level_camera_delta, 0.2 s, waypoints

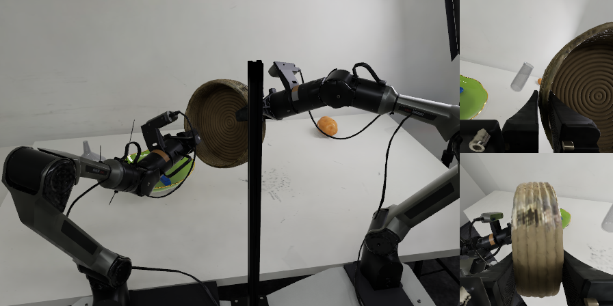R 33 406 880, -77 45 45, 61 29 74, 48. L -106 488 943, 46 -1 89, 76 -52 -40, 10. Camera 747, -1 50 87, 100 2 0

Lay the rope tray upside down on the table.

R500502501500500500455 L500499500499500499539
